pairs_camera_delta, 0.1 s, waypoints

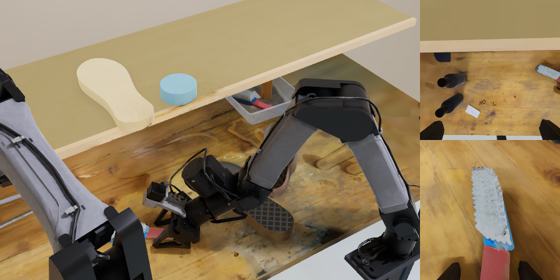R -111 200 1072, -80 47 37, -1 -63 77, 57. L -325 68 767, -24 45 86, 86 -33 40, 92. Camera 854, 0 -77 -64

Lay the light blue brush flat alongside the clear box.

R: position x=-7 y=+2 z=+5 rotation rx=+0.1 ry=-0.3 rz=+2.5 grip=-1 | L: position x=+0 y=+0 z=+0
